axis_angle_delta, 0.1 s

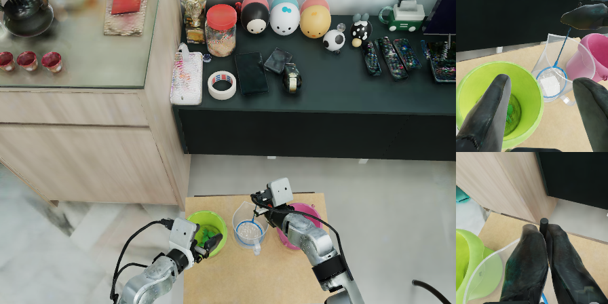R 434 -43 329, 72 48 -49, 38 -87 -30, 4. L 344 89 356, 68 -55 -49, -51 -83 22, 50. Camera 59 32 1295, 46 -1 -89, -5 -100 -2

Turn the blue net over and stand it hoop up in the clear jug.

right position: -0.1 0.1 1.8; rotation: 0.93 0.34 0.10 0.9; gripper: 0.0
left position: 0.0 -0.1 0.3; rotation: -0.81 -0.59 -0.01 1.7; gripper: 5.0
